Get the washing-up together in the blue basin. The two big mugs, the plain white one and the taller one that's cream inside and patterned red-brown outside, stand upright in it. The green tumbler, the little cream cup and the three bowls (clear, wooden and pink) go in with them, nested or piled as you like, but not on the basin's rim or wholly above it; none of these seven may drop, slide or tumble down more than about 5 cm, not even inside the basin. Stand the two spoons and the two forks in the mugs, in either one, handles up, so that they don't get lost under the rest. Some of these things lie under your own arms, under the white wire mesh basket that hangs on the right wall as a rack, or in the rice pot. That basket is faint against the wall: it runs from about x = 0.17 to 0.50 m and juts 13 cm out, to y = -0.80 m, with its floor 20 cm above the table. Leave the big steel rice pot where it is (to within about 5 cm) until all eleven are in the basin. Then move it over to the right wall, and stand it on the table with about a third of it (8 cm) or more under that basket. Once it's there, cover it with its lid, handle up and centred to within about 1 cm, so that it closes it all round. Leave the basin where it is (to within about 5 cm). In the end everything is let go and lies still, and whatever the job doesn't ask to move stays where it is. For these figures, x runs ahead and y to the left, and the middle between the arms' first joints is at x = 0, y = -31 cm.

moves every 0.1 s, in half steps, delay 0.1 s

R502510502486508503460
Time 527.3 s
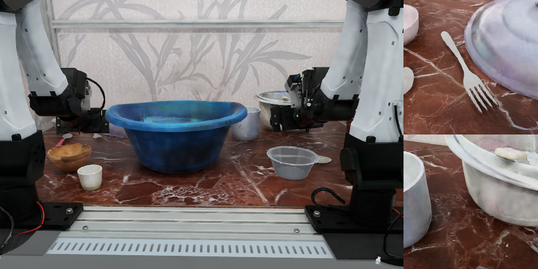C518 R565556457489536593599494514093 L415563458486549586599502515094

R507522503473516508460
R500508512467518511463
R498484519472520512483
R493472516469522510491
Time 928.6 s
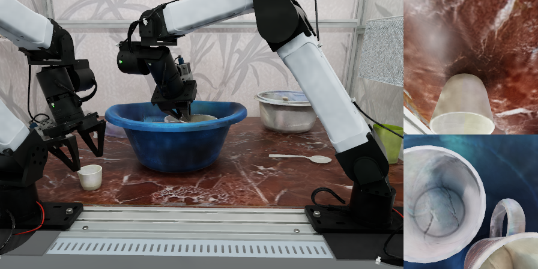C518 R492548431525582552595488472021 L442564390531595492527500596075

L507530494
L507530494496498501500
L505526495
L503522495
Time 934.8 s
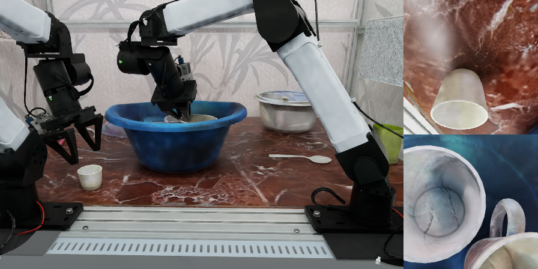C518 R492548431525582552595488472021 L440559391531595491524501597075

L497486495
L498486498
L498486502
L499488504
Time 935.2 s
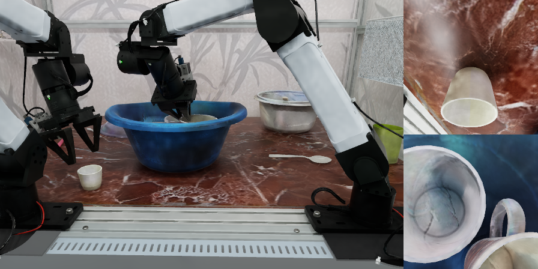C518 R492548431525582552595488472021 L440559390530595489526502597075

L498492502
hold
hold
hold
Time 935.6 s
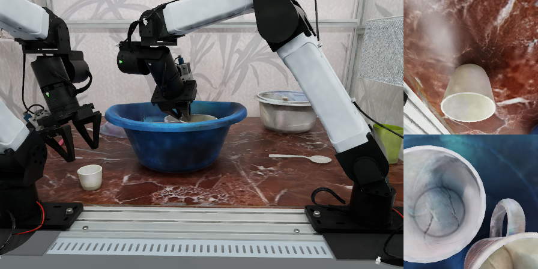C518 R492548431525582552595488472021 L440558390530595490527502596075

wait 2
L507518503
L511532504502498500500
L515542505
L513542502
L511538502
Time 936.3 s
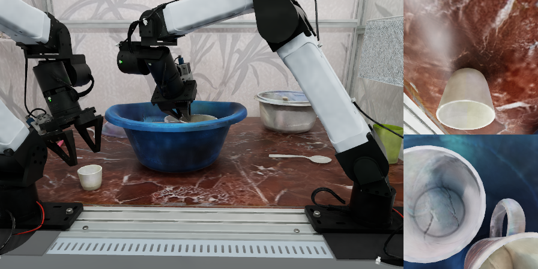C518 R492548431525582552595488472021 L441561390531595491527500596075

L508534500
L509532496
L507532494
L507532494
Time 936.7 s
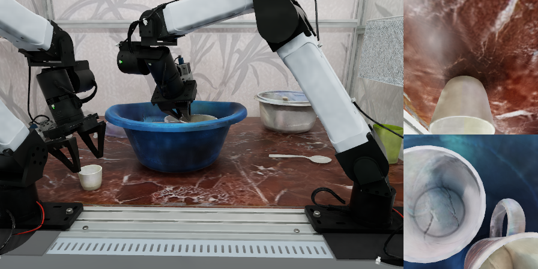C518 R492548431525582552595488472021 L442564391531595492527499596075

L507532493
L507526493496498501500
L505520495
L503516495
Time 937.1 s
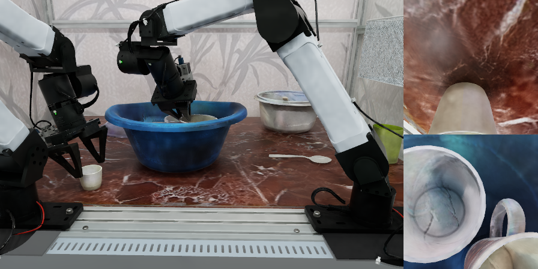C518 R492548431525582552595488472021 L443567390531595492527499596075

L503516495
L501514494
L500514492
L501512494
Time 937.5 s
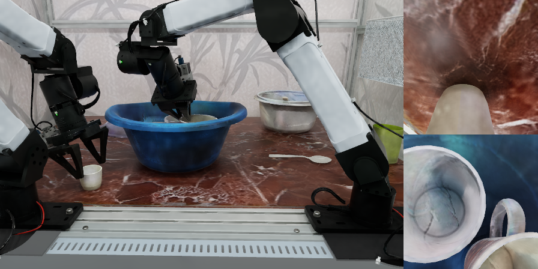C518 R492548431525582552595488472021 L443568390531595492526500596075

L501508496
hold
hold
hold
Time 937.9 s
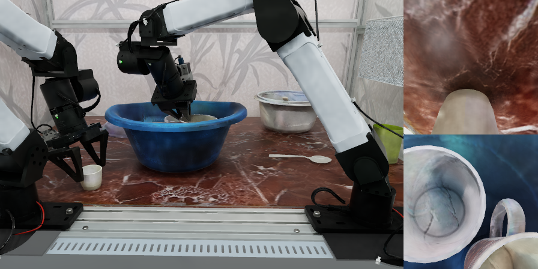C518 R492548431525582552595488472021 L443569390530595491526501597075

hold
L493476495498502500500
L484454493496504501500
L482434500498502500500
L480424510
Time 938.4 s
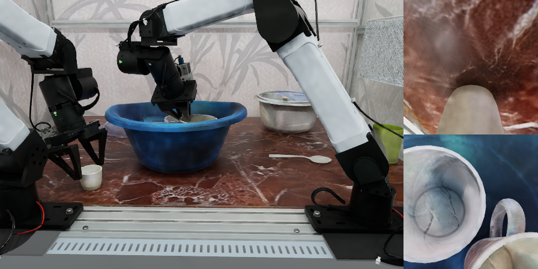C518 R492548431525582552595488472021 L442564390530595490525502597075

L486446503
L491470494
L493488487
L494490493
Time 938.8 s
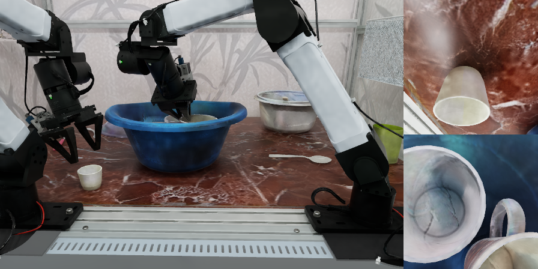C518 R492548431525582552595488472021 L441559391530595490525502597075

L495490497
L496490499
L498490500
L498492502
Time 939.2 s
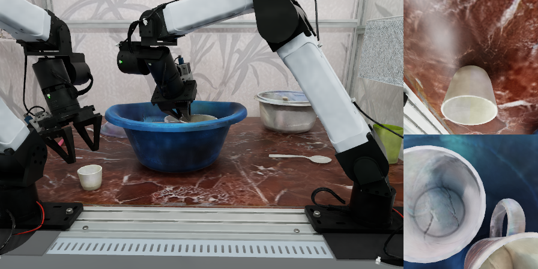C518 R492548431525582552595488472021 L440558390530595489526503596075

L500496502
hold
hold
hold
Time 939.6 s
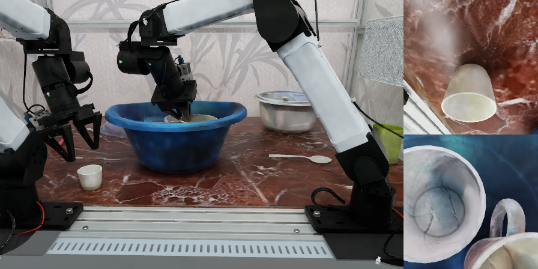C518 R492548431525582552595488472021 L440558390530595489527503596075

L507516503504498499500
L511530504
L513542505504496499500
L511542504
L509536504
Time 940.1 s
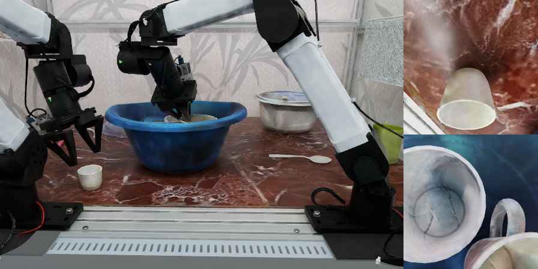C518 R492548431525582552595488472021 L441561390530595491527501596075

L509532502
L508532498
L507532496498498500500
L507530496
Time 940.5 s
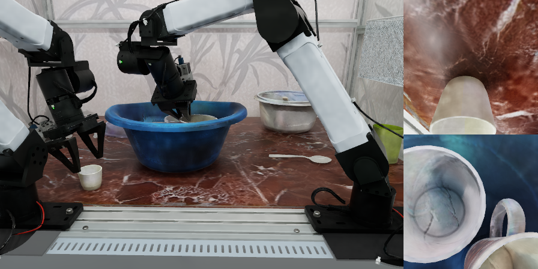C518 R492548431525582552595488472021 L442564390531595492527500596075

L507530494
L505528495
L505522495
L503516495
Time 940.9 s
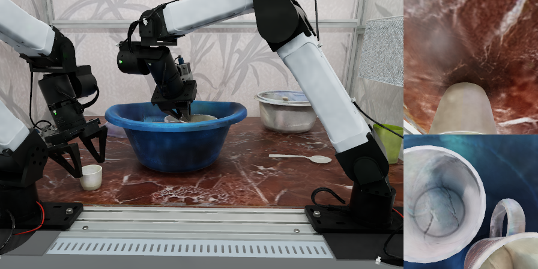C518 R492548431525582552595488472021 L443567390531595492527499596075

L503514495
L501514494494498501500
L501514494
L501512496
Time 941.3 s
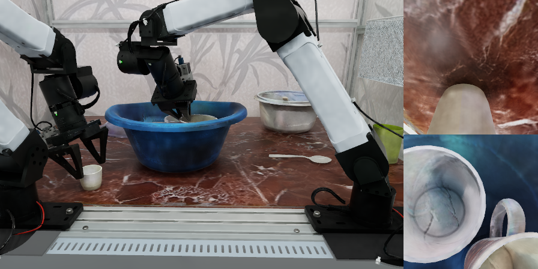C518 R492548431525582552595488472021 L443568390530595491527500596075

L502508498
hold
hold
hold
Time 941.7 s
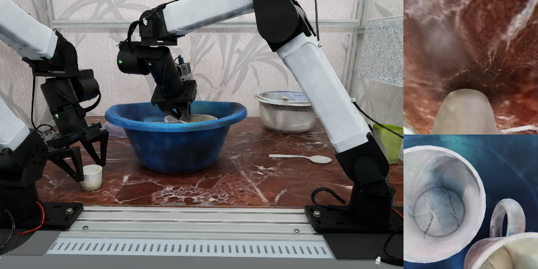C518 R492548431525582552595488472021 L443569390530595491526501597075

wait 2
L491476496
L484452493496504501500
L482434500500502500500
L480424510
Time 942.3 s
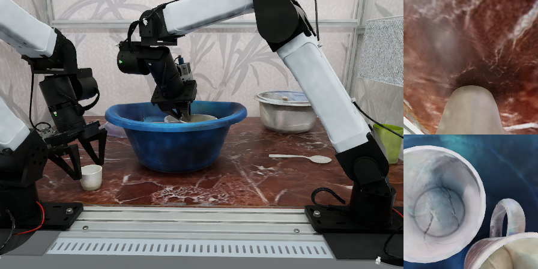C518 R492548431525582552595488472021 L442564390530595490525502597075

L484448503
L491470494
L496486489
L496488493
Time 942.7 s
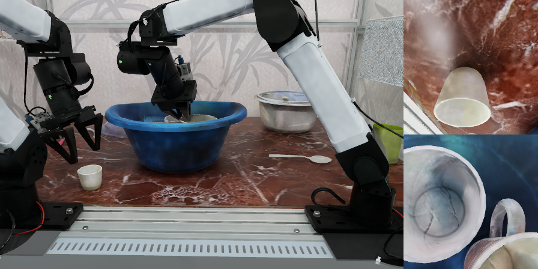C518 R492548431525582552595488472021 L441559391530595490525502597075

L498488498
L498488500
L498490502
L498492502
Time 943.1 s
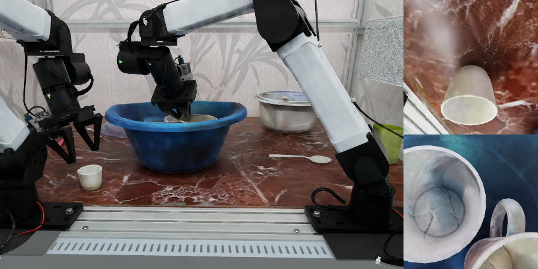C518 R492548431525582552595488472021 L440558390530595489526503596075

L498496502
hold
hold
hold
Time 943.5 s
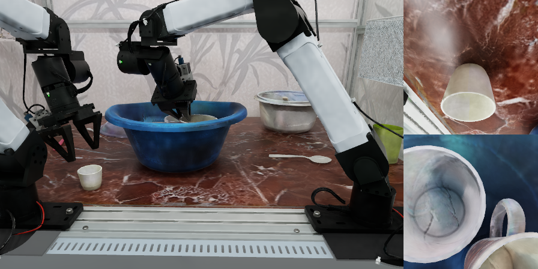C518 R492548431525582552595488472021 L440558390530595490527502596075

hold
L505518503502498500500
L509530504
L513542503504496499500
L513540502
L513536502
L511530502502496500500
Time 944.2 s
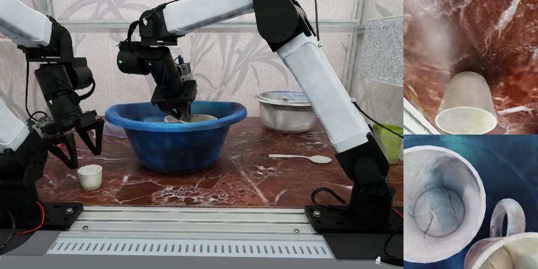C518 R492548431525582552595488472021 L441562390531595491526500596075

L508530498
L507530494
L507530494498498500500
L507530494
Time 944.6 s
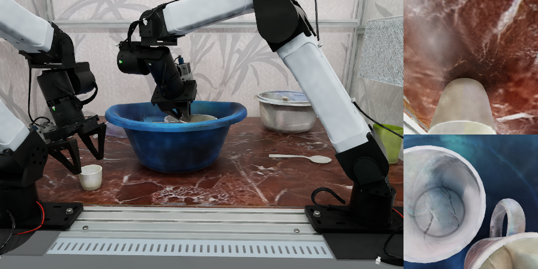C518 R492548431525582552595488472021 L442565390531595492527500596075

L505526495
L505520495
L503516495
L503514493
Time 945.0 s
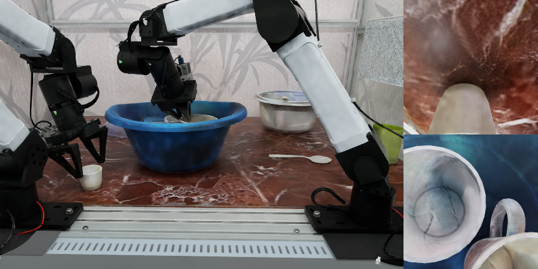C518 R492548431525582552595488472021 L443567390531595492527499596075

L501514494
L501514494
L501512494
L502506498
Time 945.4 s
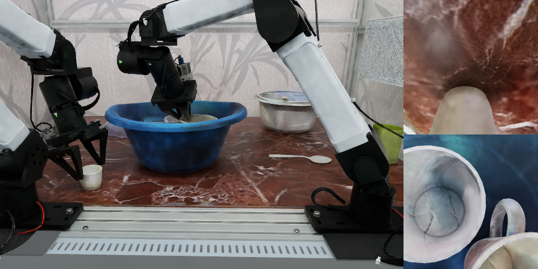C518 R492548431525582552595488472021 L443568390531595491526500597075

hold
hold
hold
hold
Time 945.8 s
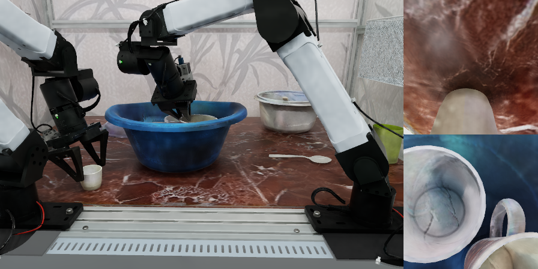C518 R492548431525582552595488472021 L443568390531595491525501597075

L491478496496502501500
L484454493496504501500
L482436500
L481426508502502500500
L486448501
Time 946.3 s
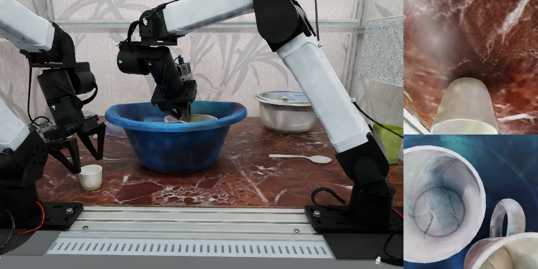C518 R492548431525582552595488472021 L441562391531595491524501597075

L490470492
L493486487
L494488493
L496488499
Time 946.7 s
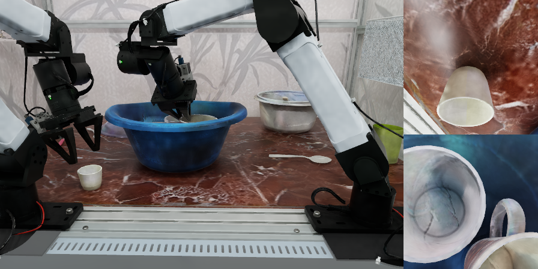C518 R492548431525582552595488472021 L440559390530595490525503597075

L498488502
L500492502
L500496502
hold
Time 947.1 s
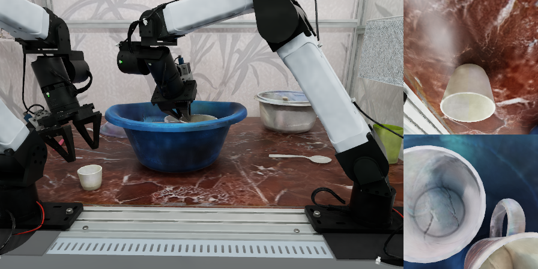C518 R492548431525582552595488472021 L440558390531595490526501597075

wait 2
L507518503
L511532504502498500500
L513542505
L513542502
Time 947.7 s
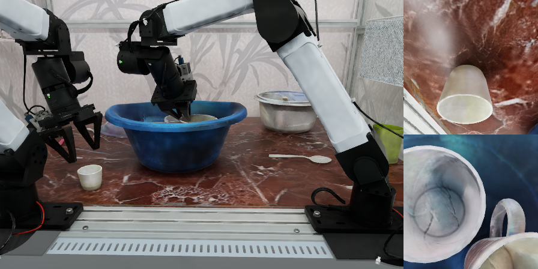C518 R492548431525582552595488472021 L441560390531595491527500596075

L511536502
L508534500
L507532496
L507532496
